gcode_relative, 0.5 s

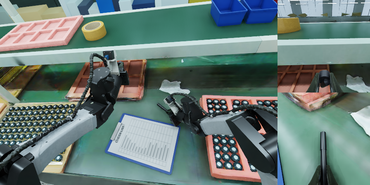R 450 4 13, 56 61 -56, 75 -67 2, 12. L 475 204 321, 100 0 -5, 0 -100 -1, 20. Camera -1 5 708, 63 19 -75, 12 -98 -15

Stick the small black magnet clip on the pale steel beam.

T1 G91 G1 X0.0 Y0.0 Z0.0 A0.0 B0.0 C0.0 S5.0
T2 G91 G1 X11.1 Y-0.6 Z0.0 A-0.1 B0.1 C-0.4 S0.0
